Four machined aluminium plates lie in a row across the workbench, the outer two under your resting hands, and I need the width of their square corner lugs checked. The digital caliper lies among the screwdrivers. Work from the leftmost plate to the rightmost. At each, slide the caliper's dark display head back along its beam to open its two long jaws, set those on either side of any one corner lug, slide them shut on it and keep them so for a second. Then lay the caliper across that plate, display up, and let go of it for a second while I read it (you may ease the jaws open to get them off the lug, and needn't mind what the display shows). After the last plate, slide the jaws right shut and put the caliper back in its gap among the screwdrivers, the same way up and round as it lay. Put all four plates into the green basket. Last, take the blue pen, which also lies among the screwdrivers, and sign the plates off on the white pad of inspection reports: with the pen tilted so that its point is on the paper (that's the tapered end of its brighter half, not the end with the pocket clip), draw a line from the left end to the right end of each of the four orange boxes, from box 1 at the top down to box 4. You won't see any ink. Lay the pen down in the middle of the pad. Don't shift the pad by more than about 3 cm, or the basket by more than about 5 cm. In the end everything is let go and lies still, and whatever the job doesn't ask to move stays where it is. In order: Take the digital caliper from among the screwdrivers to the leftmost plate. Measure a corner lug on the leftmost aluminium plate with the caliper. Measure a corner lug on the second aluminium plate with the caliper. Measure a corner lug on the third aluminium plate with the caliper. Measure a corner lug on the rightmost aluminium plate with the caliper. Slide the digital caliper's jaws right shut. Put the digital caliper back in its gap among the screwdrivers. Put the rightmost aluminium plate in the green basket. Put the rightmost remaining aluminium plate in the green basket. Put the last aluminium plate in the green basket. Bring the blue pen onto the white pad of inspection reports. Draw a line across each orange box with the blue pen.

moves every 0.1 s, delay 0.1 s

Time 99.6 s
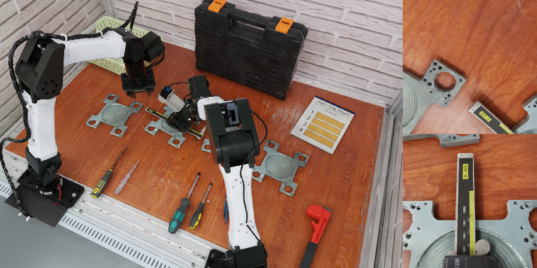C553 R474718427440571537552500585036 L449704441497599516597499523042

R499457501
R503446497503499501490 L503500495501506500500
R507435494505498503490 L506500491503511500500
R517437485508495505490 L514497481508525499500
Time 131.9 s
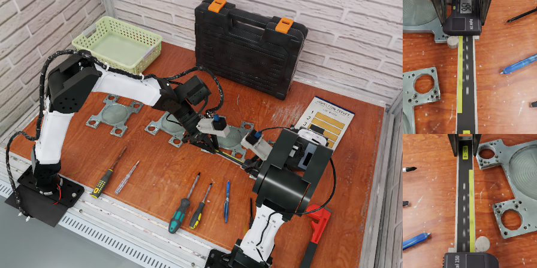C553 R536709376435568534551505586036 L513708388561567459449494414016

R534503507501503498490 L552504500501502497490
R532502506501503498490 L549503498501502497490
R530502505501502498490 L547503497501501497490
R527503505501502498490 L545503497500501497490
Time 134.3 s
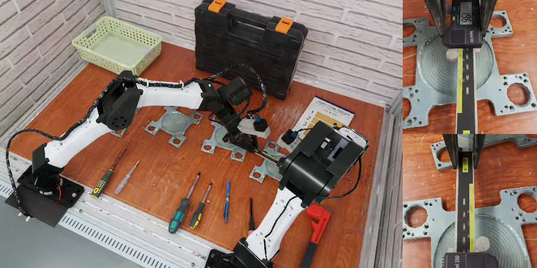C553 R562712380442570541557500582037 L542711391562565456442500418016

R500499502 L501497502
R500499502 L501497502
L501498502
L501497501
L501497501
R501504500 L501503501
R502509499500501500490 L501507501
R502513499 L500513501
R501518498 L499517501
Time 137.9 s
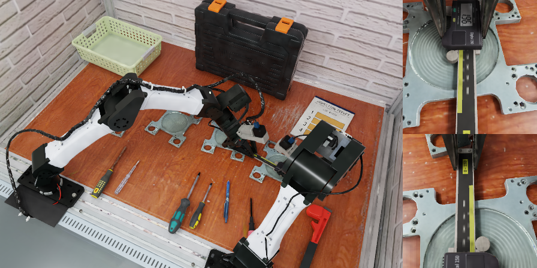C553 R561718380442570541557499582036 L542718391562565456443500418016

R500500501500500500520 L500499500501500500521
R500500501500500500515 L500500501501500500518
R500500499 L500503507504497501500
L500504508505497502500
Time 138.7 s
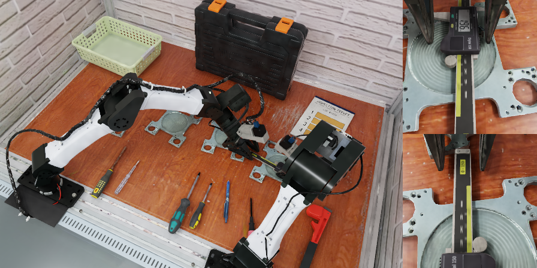C553 R562718380442570541557499582055 L542717391563563455442500419035

R499500500501499503500 L501501500
R499499500502500504500
R498499500503500505500 L502499499
R498499500503499503500
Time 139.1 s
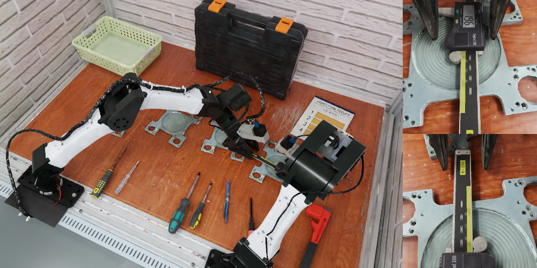C553 R562718380441569542557500582055 L542717392563565457443500418035

R498499500503499502500 L500501498
L500501498
L500502498
L500502498
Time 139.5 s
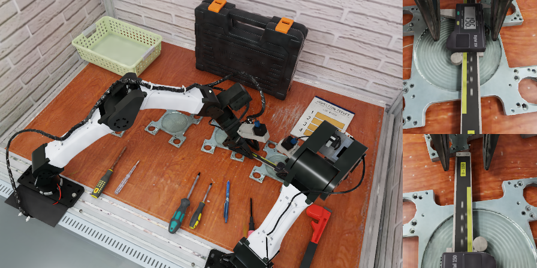C553 R561718380440567543557499582055 L543717392563565457443500418035

L500502498
L500502498
L500503498
L500503498
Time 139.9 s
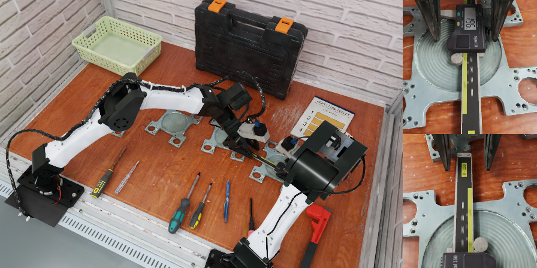C553 R561718380439567543557499582055 L543717392563565457443501418035

L500503498
L499503499
L499503499
L499503499
L499503499
L499503500
L499503500
L499503500
R500500501500500500465 L500503500500500500465
R501500501500500500465 L499503500500500501465
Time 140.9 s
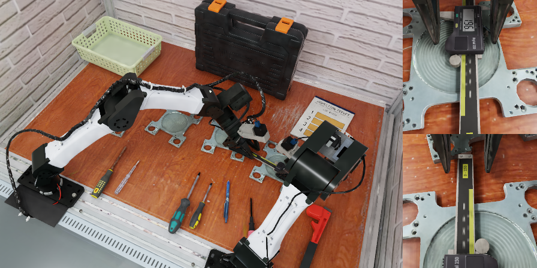C553 R561718380439566543557499582047 L543717391563565457443501418026

R501500501500500500481 L500503500500500501485
R501500501500500500484 L500503501500500501486
R501500501500500500484 L500503500500500501486
R501500501500500500484 L500503500
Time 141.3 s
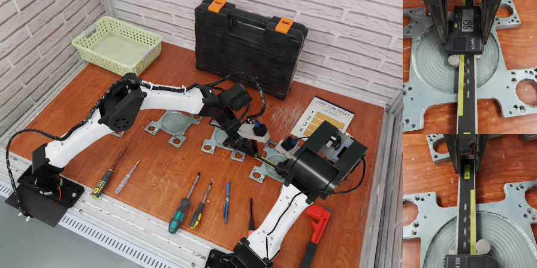C553 R561718380439566543557499582036 L543717391563565456443500418015

L500503500
L500503500
L500503500
L500502500
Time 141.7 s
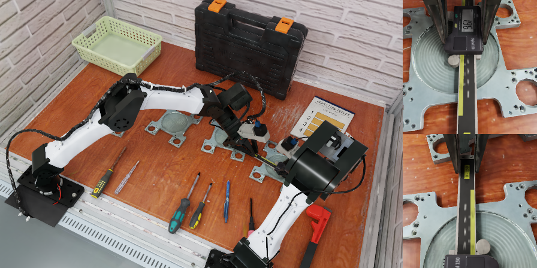C553 R561718380438566543557499582036 L543717391562565456442500418015

L500503500
L499503501
L499502501
L499502500
L499502500
L500502500
L499502500
L499502501
L500502500
R501492500 L500493500
R501485499 L500484500500501500490
R500473498 L498471500
R499460498500499500490 L495459500
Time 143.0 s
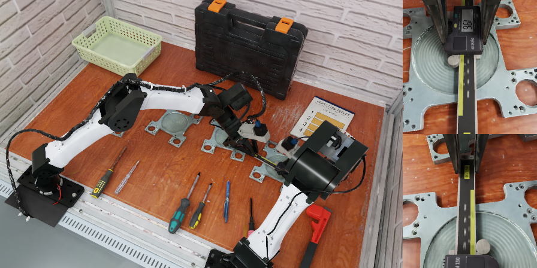C553 R561718380438566543557500582036 L543716391562565456442500418015

R494459497 L488459500500499499490
R488460497500498499490 L481460500501498499490
R482467497501497500490 L473466501501497499490
R480474500502497500490 L471473502501497499490
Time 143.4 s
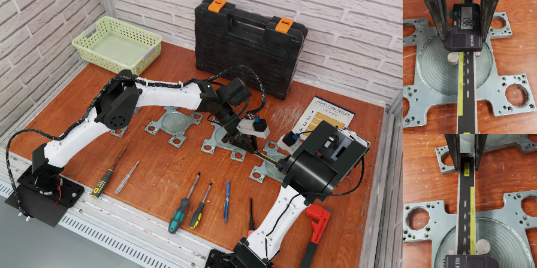C553 R560712380437566541555501584036 L541711391563565456444499417015

R479480500502497500490 L470480503502497499490
R477483500502498500490 L469483502502497499490
R475484501503497499490 L467483503502497499490
R474484502503497499490 L466483504503497498490
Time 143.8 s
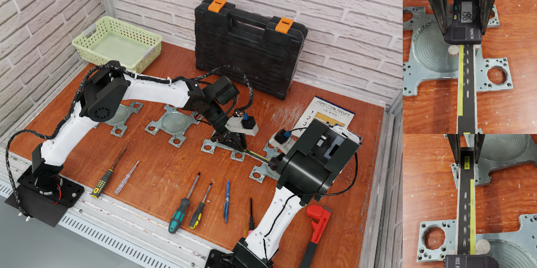C553 R553711379435566536551503586036 L532709391564565458448497415015

R474484504504496499490 L464483504503496498490
R473484504504496499490 L462484503504496498490
R471485504504496499490 L459484504504496498490
R470485504504496499490 L458485504504496498490
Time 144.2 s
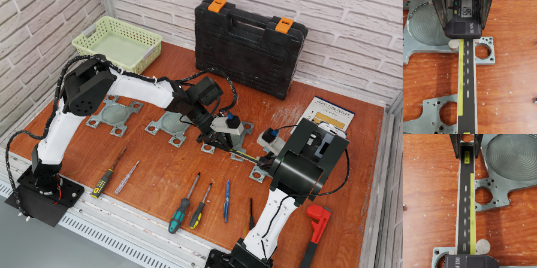C553 R545710380432566532546504589036 L521709391566565462453496412016

R468486505504495499490 L456485504504495498490
R467486505504495499490 L455486503504495498490
R466487506504495499490 L453487503504495498490
R466487506504495499490 L453487503504495498490
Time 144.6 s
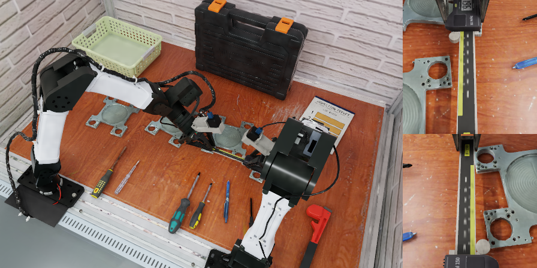C553 R534710381430566527539504592036 L507709391568565466459496409016

R467488506505495499490 L452488503504494498490
R467488506505495499490 L452489502504494498490
R467489506504495499490 L452489502504495498490
R467489507504495499490 L453489503504494498490
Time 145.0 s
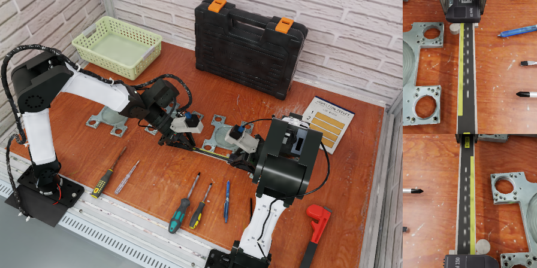C553 R523710382428566522532503595036 L492708391571565472466496406016

R468489508504495499490 L454490503504495498490
R469490507504495499490 L455490502504495498490
R470490507504495499490 L456490502504495498490
R471490508504495499490 L456491502504495498490
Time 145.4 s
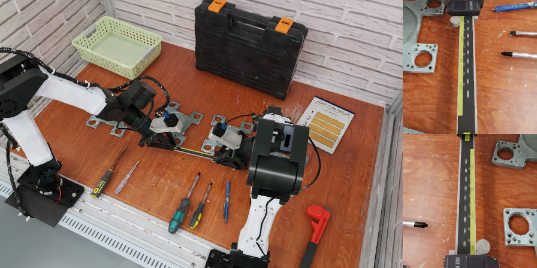C553 R511710384427566517525503597036 L478708392573565478474497404016

R474490507504496499490 L460491502503495498490
R477491508503496499490 L465492502503496498490
R482491507503497499490 L471492502503497498490
R485491507503497499490 L475492502503497498490
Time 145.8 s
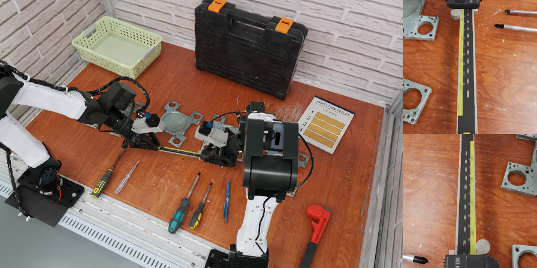C553 R502709386426566513519502598036 L466708392574565483479498402016

R492493505503498500490 L483493501502498499490
R497493503 L489494501
R500494501 L494494501
R501494501 L494494501
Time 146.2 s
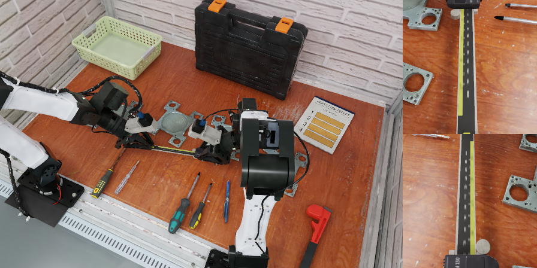C553 R499709387426566512517501599036 L462708392575565485482499402016

R501494501 L494494501
R501494501 L494494501
R502494501 L495494501
R503495500 L496495500
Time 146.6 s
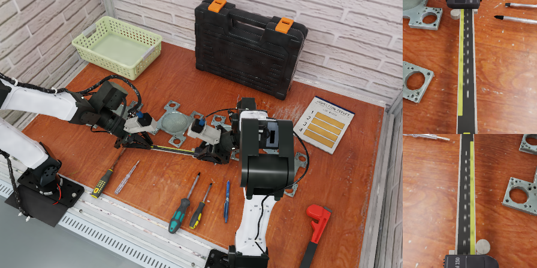C553 R498709387426566512516501599036 L462707392574565486482499402016

R504496500 L497496500
R504496500 L498496500
R504496500 L498497500
R504496500 L498497500
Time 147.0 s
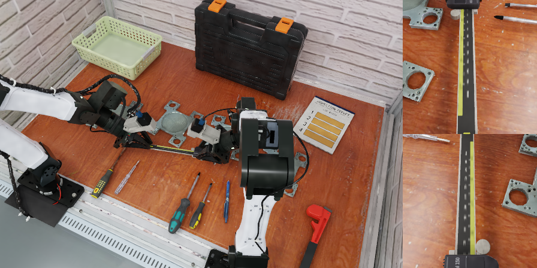C553 R498709387425566512516501599036 L461707392575565486482499402016

R504496500 L498498500
R504497499 L498499500
R505498499
R505498499
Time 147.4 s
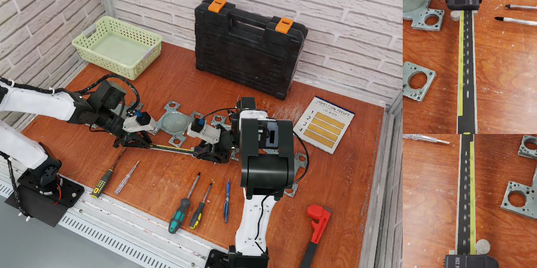C553 R497708387425565512516500599036 L461706392575565486482499402015

R505498499
R505498499 L499499500501501499521
R505498498 L499499500501501499521
R504498499 L499499500501501500518
R498496500 L503497498
R495494501 L505496499
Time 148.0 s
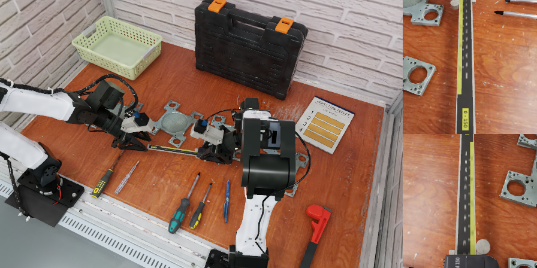C553 R500709387427567512517500599036 L460707392574566486482500402035

R495494501 L505496500
R496495501 L511496499
R496497501 L518496498
R496499500 L530497497
